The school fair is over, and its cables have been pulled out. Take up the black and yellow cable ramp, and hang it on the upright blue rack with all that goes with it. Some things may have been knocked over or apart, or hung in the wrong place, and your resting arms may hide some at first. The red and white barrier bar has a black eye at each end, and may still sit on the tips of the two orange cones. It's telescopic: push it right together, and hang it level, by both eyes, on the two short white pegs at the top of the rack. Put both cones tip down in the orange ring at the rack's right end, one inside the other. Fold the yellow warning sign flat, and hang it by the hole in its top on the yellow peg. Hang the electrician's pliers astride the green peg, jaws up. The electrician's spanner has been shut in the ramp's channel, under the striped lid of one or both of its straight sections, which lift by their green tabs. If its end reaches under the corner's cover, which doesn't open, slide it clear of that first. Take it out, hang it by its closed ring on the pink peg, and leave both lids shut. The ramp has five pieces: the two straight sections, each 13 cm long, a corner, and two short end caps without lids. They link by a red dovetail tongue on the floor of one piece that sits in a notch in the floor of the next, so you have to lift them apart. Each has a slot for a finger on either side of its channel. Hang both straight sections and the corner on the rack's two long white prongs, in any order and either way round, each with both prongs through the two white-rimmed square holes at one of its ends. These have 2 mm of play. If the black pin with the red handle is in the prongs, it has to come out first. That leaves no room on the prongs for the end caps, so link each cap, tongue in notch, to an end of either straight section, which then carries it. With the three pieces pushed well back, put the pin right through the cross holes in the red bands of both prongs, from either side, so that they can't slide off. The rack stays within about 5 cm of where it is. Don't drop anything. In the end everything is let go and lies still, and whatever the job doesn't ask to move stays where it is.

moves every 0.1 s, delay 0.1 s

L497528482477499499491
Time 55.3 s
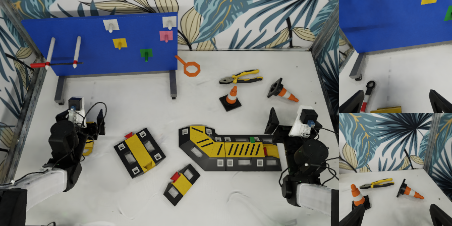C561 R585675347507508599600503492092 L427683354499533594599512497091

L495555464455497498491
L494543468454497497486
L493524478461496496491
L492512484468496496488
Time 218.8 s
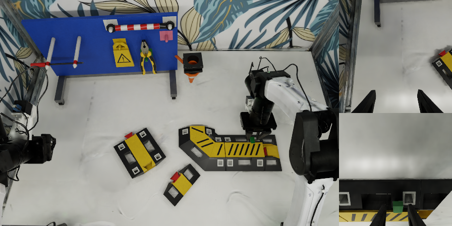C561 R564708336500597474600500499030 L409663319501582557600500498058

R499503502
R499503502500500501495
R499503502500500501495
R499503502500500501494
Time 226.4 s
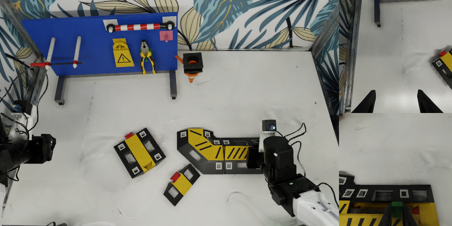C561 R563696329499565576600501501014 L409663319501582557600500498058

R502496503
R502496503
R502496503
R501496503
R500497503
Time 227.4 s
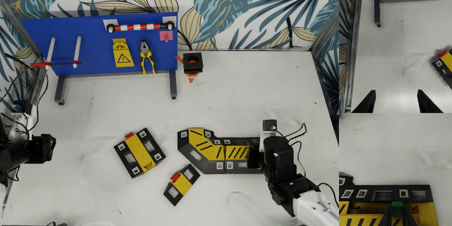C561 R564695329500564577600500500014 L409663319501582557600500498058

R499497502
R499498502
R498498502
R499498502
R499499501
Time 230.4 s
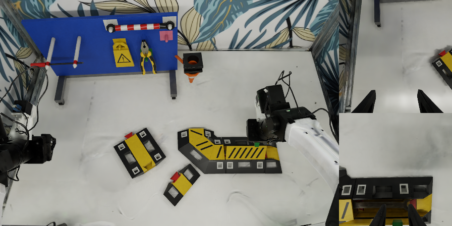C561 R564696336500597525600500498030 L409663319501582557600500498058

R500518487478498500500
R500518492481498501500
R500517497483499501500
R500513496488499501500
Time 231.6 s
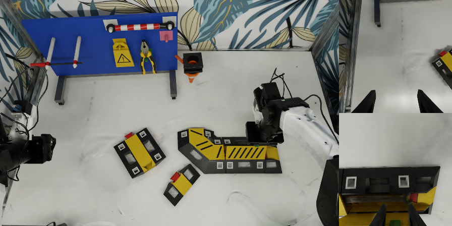C561 R565700330500600509600500498030 L409663319501582557600500498058

R498496470498499500500
R498498468497499500500
R499500465496500500500
R499503464495499500500
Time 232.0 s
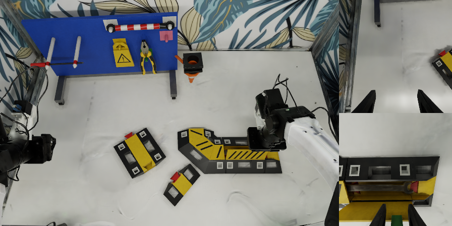C561 R564697324499599513600501498030 L409663319501582557600500498058

R500505463494499500500
R500505470494499500500
R500504478494499500500
R500504484494499500500
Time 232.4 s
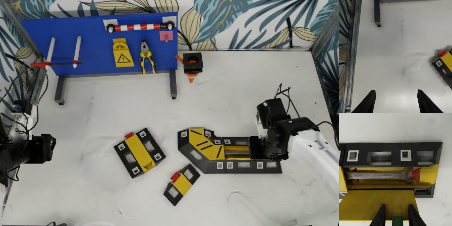C561 R564697319499599513600501499030 L409663319501582557600500498058

R500504485494499500500
R500504485494499500500
R500504485494499500500
R500504487495499500500
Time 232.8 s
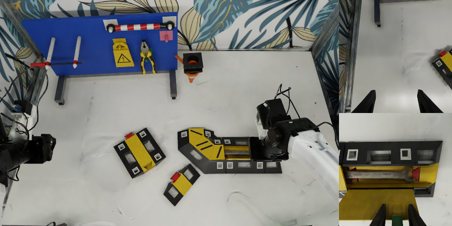C561 R564698318499599512600501499030 L409663319501582557600500498058

R500502491496500500500
R500501495
hold
hold
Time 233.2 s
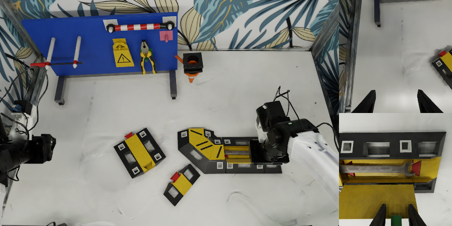C561 R564698315500600509600500499030 L409663319501582557600500498058

hold
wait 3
R495487516503487501500
R491474530506474502500
R487479531507461503500
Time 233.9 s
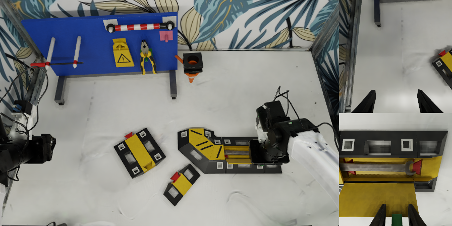C561 R563695317498600509600501506030 L409663319501582557600500498058

R485493523507452503500
R486509507505448502500
R485514505505445503500
R485515506506445503500
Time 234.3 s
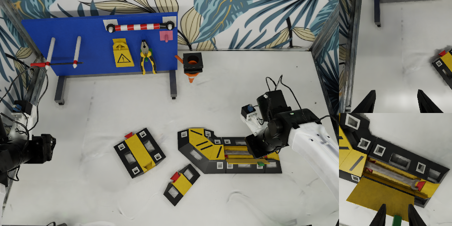C561 R559693321489599512587503550030 L409663319501582557600500498058

R485515508507444504500
R485515508507444504495
R485515507507444504495
R485515506506446504500
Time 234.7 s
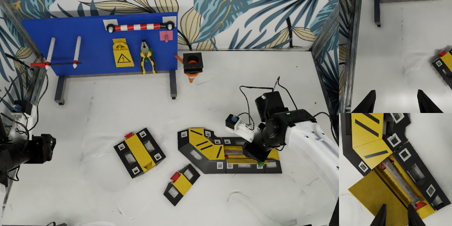C561 R555697322481598507550503587026 L409663319501582557600500498058

R484514507506448505500
R486511510505460505500
R488508513504471504500
R492504512504483503500
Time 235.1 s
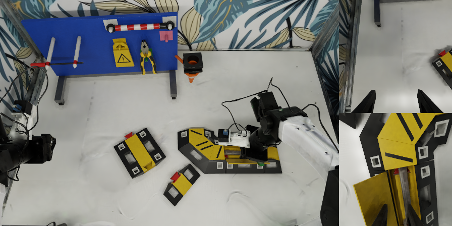C561 R552702323476597500512503599026 L409663319501582557600500498058

R495502509503490503500
R496500507502494503500
R496500506501496502500
R496500506501497502500
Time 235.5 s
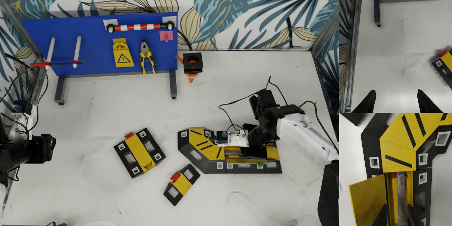C561 R551702324475597500505501600026 L409663319501582557600500498058

R497501506
R497501504
R498501503
R499500502
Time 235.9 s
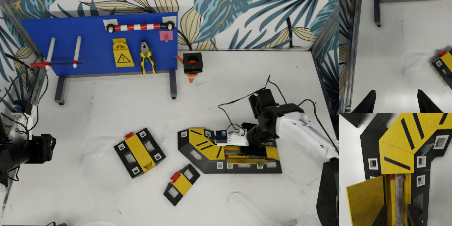C561 R550702325474597500503501600026 L409663319501582557600500498058

hold
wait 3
R502506504502501500500
R503510508503501499500
R504513509504501499500
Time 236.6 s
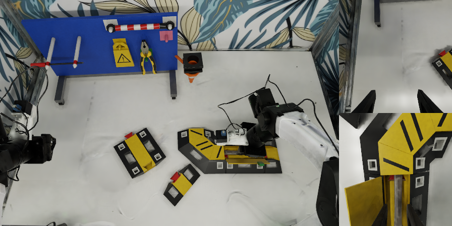C561 R550702327473596502502499600026 L409663319501582557600500498058

R504512505
R505513499
R506513495498501498500
R507514492497501498500
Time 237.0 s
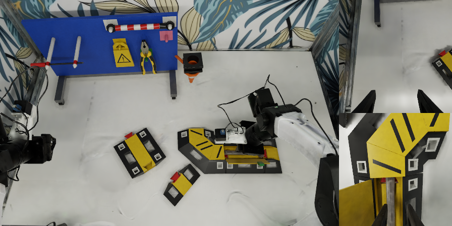C561 R550705329473596505502496600026 L409663319501582557600500498058

R507514491496501498500
R507514490496501498500
R506513490497501498500
R506511491497501498500
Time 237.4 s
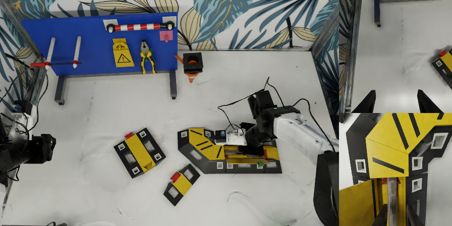C561 R550707328473596503503498600026 L409663319501582557600500498058

R505508492498501498500
R505507493498501498500
R505507493498500498500
R505507493498501498500
R505507493498501498500
R505507493498501498500
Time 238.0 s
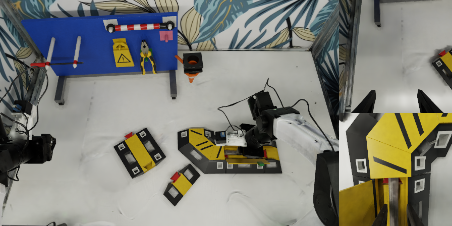C561 R550708327473596503503498600026 L409663319501582557600500498058

R505506493498501498500
R505506493497500498500
R505506493497500498500
R505507493497500498500
R505506494498501497500
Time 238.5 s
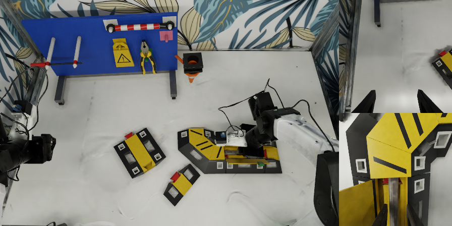C561 R550708327472596503503498600026 L409663319501582557600500498058

R504506495498501497500
R504506495498501497500
R504506495498500497500
R504506495498500497500
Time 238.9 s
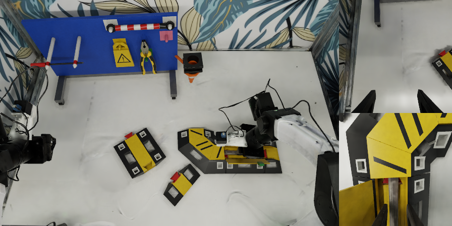C561 R550708327472596504503497600026 L409663319501582557600500498058

R504506495497500497500
R504506495497501497500
R504506495498501497500
R504506495498501497500
R504506495498500497500
R504506495497500497500
R504506494496500497500
R504506495497501497500
R504506495497501497500
R504506495497501497500
R504506495497500497500
R504506495497500497500
R504506495497500497500
R504506495497501497500
R504506495497501497500
R504506495497501497500
R504506495497500497500
R504506495497500497500
R504506495497500497500
R504506495497501497500
R504507496497501497500
R504509497497500497500
R504510497497500497500
R504511496497500497500
R504513495497500497500
R504514493496500497500
R504515493495500497500
R504514493495500497500
R504514493495500497500
R504514493495500497500
R504514493495500497500
R504514493495500497500
R504514493495500497500
R504514493495500497500
R504514493495500497500
R504514493495500497500
R504514493495500497500
R504514493495500497500
R504514493495500497500
R504509493495500497500
R504504493495500497500
R504505493496500497500
R504505494496500497500
R504505494496500497500
R504505494496500497500
R504505494496500497500
R504505494496500497500
R504505494496500497500
R504505494496500497500
R504505494496500497500
R504505494496500497500
R504505494496500497500
R504505494496500497500
R504505494496500497500
R503505494496500497500
R503506494496500497500
R503506494496500497500
R503506494496500497500
R503506494496500497500
R503506494496500497500
R503506494496500497500
R503506494496500497500
R503506494496500497500
R503506494496500497500
R503506494496500497500
R503506494496500497500
R503506494496500497500
R503506494496500497500
R503506494496500497500
R503507495497500497500
R503509496497500497500
R503510496497500497500
R504511497497500497500
R504513495496501496500
R504515493495501496500
R504515493495501496500
R504514493495500497500
R504514493495500497500
R504514493495500497500
R504514493495501496500
R504515493495501496500
R504515493495500496500
R504514493495500497500
R504514493495500497500
R504514492495501497500
R504514493495501496500
R504515493495501496500
R504515493495500496500
R504509492495500497500
R504504492495500497500
R504504493495500497500
R504505494496501496500
R504505494496501496500
R504505494496501497500
R504505494496500497500
R504505494496500497500
R504505494496500497500
R504505494496501496500
R504505494496501496500
R504505494496501496500
R504505494496500497500
R504505494496500497500
R503505494496500497500
R503505494496500496500
R503506494496500496500
R503506494496500496500
R504506494496500496500
R504506494496500496500
R504506494496500496500
R504506494496500496500
R504506494496500496500
R504506494496500496500
R504506494496500496500
R504506494496500496500
R504506494496500496500
R504506494496500496500
R504506494496500496500
R504506494496500496500
R504507495496501496500
R503509497497501496500
R503510497497500496500
R504512497497500496500
R504513495496500496500
R504515493496500496500
R504515493495500496500
R504515493495501496500
R504515493495500496500
R504515493495500496500
R504514493495500496500
R504514493495500496500
R504514493495500496500
R504514493495501496500
R504515493495500496500
R504514493495500496500
R504515493495500496500
R504515493495501496500
R504514493495501496500
R504511490494500496500
R505508488493500496500
R505505488493500496500
R504502490494500496500
R504499493495501497500
R504495496496501497500
R504495496496501497500
R503496496496500497500
R500494501
R499493503
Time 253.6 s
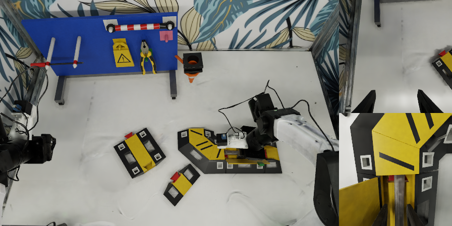C561 R552709325475597499503502600026 L409663319501582557600500498058

R498492505
R498491505
R499492505
R500496502
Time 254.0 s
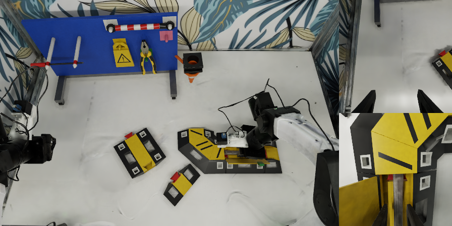C561 R552707326475597500503501600026 L409663319501582557600500498058

R500498500
hold
hold
hold
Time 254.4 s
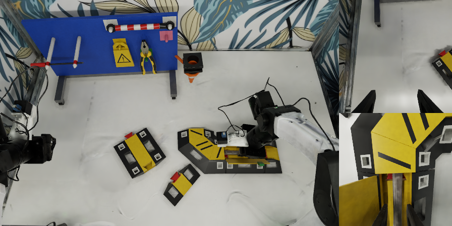C561 R552707326475597499503502600026 L409663319501582557600500498058

R499499501
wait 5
R498500502
R496502502
R496503502
R496504502
R497505500
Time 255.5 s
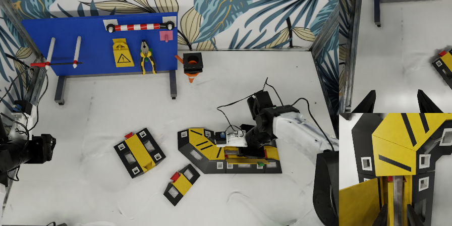C561 R551707326475597499503501600026 L409663319501582557600500498058

R497507499
R498507498
R500507497
R501507496
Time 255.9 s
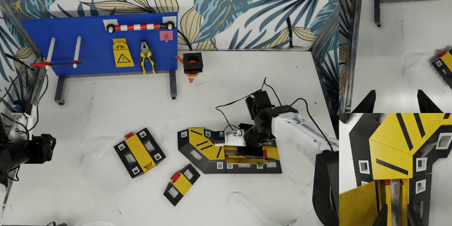C561 R550707327475597501503500600026 L409663319501582557600500498058

R501507495
R501507495
R501507495
R501506496
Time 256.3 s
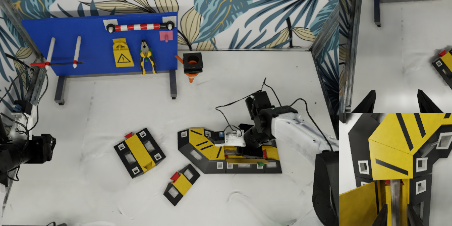C561 R550708326475597500503500600026 L409663319501582557600500498058

R501504498
R500502499
hold
hold
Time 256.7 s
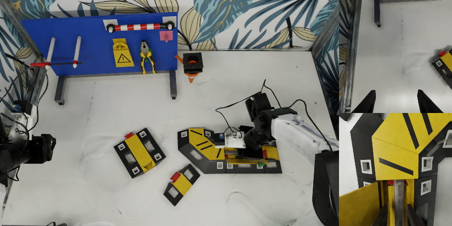C561 R550708326475597500503501600026 L409663319501582557600500498058

hold
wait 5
R501502501
R501503503
R501504503
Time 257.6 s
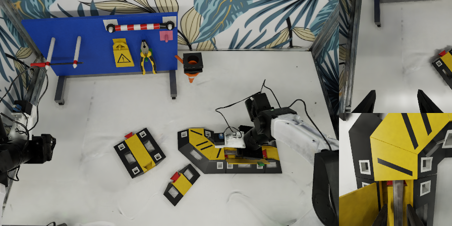C561 R550709326475597499503502600026 L409663319501582557600500498058

R502503504
R502502504
R502502504
R502503503
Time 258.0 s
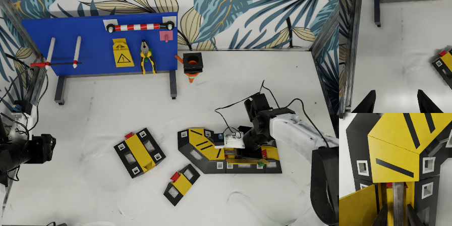C561 R550710326475597499503502600026 L409663319501582557600500498058

R502504501
R502503501
R501501501
R501500502
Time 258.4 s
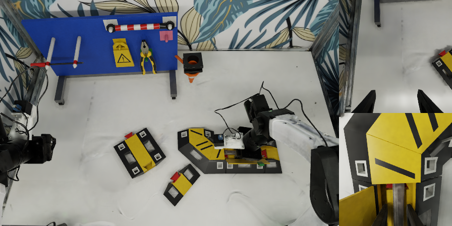C561 R550711326475597499503502600026 L409663319501582557600500498058

R502500501
R502500501
R502500501
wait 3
R501500500500500500481
R501500500500501500481
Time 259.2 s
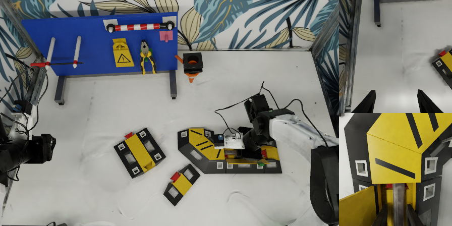C561 R550711326475597500503501600016 L409663319501582557600500498058

R501500499499500500492
R501500499499500500493
R500500499500500500493
R500500499500500500493
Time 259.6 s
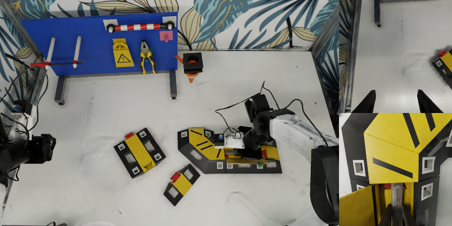C561 R550711326475597500503501600014 L409663319501582557600500498058

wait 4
R506500499500499500490
R512500498500497500490
R516500498
R520500498
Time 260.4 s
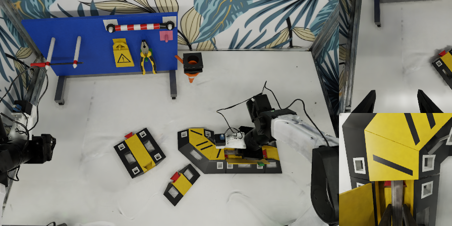C561 R552711327473596500502501600014 L409663319501582557600500498058

R520500497
R520500497499498498490
R520499497499499497490
R519499496499499496490
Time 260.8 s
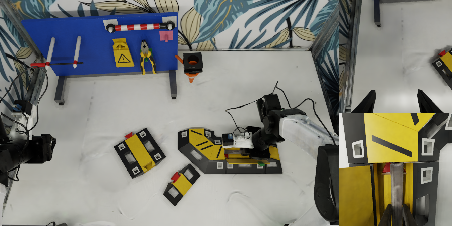C561 R557711327471596500502500600014 L409663319501582557600500498058

R516499497499498496490
R512499497499498496490
R512499498499499496490
R513499499499501497490
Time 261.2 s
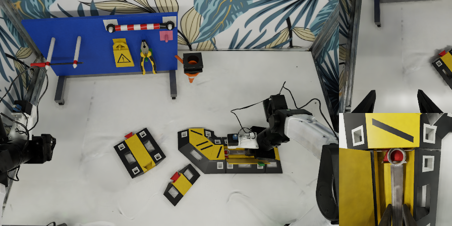C561 R559711326471596500501500600014 L409663319501582557600500498058

R515499499499502497490
R514499500499502497490
R510499500499501496490
R506499500499500497490
